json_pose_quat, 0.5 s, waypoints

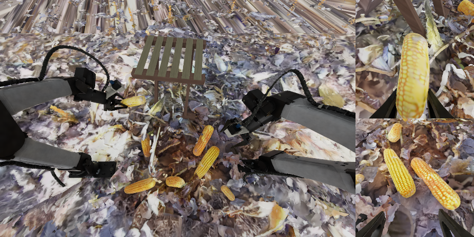R 114 -228 108, -30 60 -74, 92 38 -7, 78. L 309 266 97, 15 -71 -69, -94 -32 13, 43. Camera -34 -1 621, 44 -1 -90, -1 -100 1
{"right": {"position": [0.114, -0.228, 0.108], "rotation": [0.318, -0.529, -0.768, -0.174], "gripper": 0.078}, "left": {"position": [0.309, 0.266, 0.097], "rotation": [0.275, 0.760, -0.516, 0.283], "gripper": 0.043}}

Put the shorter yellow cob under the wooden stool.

{"right": {"position": [0.087, -0.204, 0.092], "rotation": [0.385, -0.430, -0.795, -0.187]}, "left": {"position": [0.365, 0.258, 0.097], "rotation": [0.301, 0.693, -0.563, 0.334], "gripper": 0.000}}
